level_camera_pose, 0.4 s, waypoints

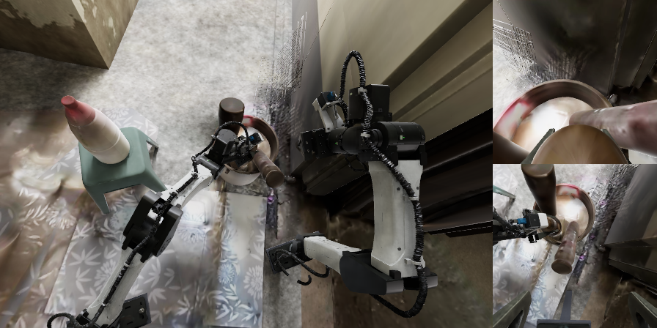R 264 504 287, -14 89 44, 95 -1 31, 94. L 145 765 388, 77 41 49, 48 13 -87, 42. Camera 1149, 14 91 38, 99 -15 0
R566626322486589544595499531094 L536691347577541549548513413042

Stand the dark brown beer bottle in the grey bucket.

L536691347577541549548514413094
